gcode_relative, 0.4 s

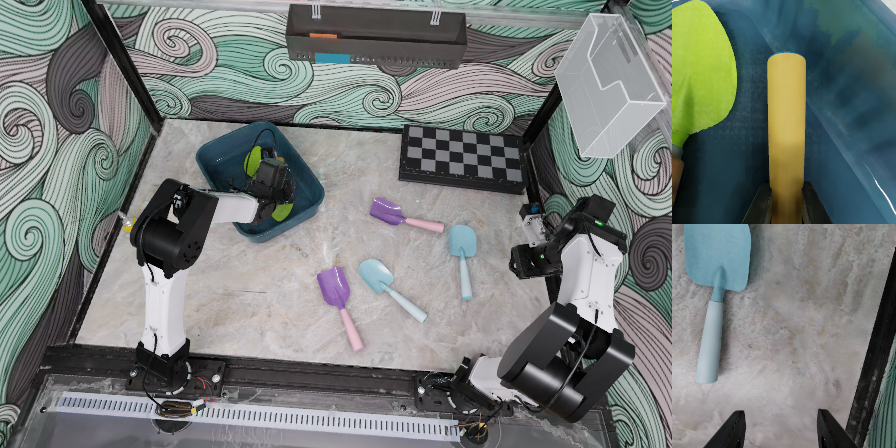R 250 -427 138, 26 2 -96, 17 -99 3, 46. L 506 149 22, 74 -1 -67, 10 -99 13, 18. Camera -110 -36 893, 50 2 -87, 6 -100 1

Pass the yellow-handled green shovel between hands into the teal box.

T1 G91 G1 X0.6 Y-0.7 Z0.9 A-0.4 B-0.1 C0.0 S45.8
T2 G91 G1 X0.0 Y0.0 Z0.0 A0.0 B0.0 C0.0 S0.0
